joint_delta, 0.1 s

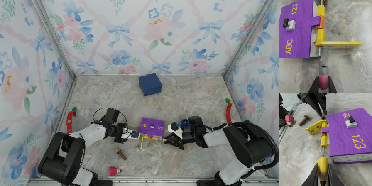R joints 20 97 25 21 -59 -31, 222 -72 34, 2 91 -41, 96 -13 -25, 16. L joints -19 84 37 -17 34 80, 247 118 39, 14 -64 -75, -93 17 -32, 15. Camera -119 70 881, 62 0 -78, 0 -100 0

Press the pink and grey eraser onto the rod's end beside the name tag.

R500500500500500500494 L502498503507506499494
